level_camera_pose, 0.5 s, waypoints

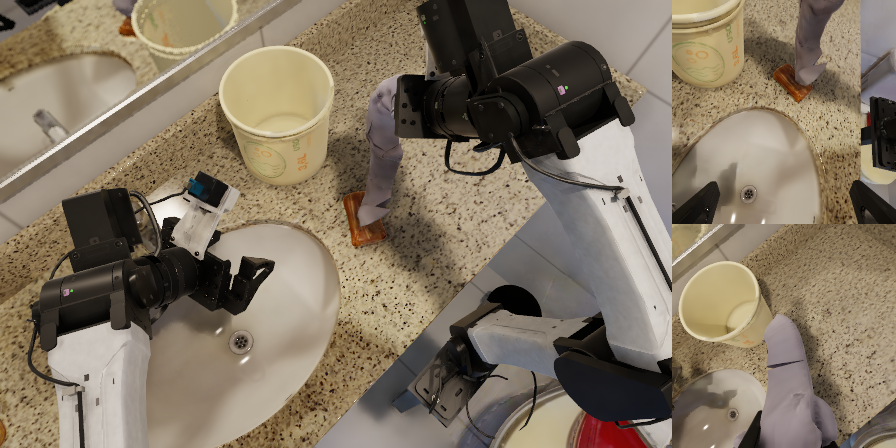R 98 459 375, -20 77 60, 98 18 10, 30. L -128 571 230, 50 69 52, 82 -19 -54, 94. Camera 796, 0 90 43, 100 0 0
R525615344480577560598518510030 L468643307550569552582481446094

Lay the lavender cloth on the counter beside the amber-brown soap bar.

R530613360480576562598521507024 L469638305552567552580482443094
